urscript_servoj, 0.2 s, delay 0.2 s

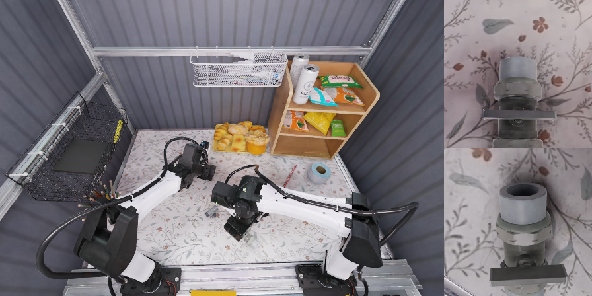R joints 63 103 87 -77 0 20, 141 -18 118, -3 -4 -100, 70 -71 1, 85. L joints -24 92 60 -16 0 -2, 393 129 120, 62 -27 -74, -39 -92 1, 84. Camera -60 57 791, 64 -1 -77, -2 -100 -1
servoj([1.1013, 1.8061, 1.5174, -1.3409, -0.0015, 0.3429]) # right
rq_move(14) # right
servoj([-0.4268, 1.6056, 1.0405, -0.2770, 0.0016, -0.0287]) # left
rq_move(15) # left

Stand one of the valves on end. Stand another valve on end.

servoj([1.0469, 2.0887, 1.5942, -1.3494, -0.0621, 0.2461]) # right
rq_move(17) # right
servoj([-0.4297, 1.7880, 0.9156, 0.0739, -0.0011, -0.0168]) # left
rq_move(16) # left
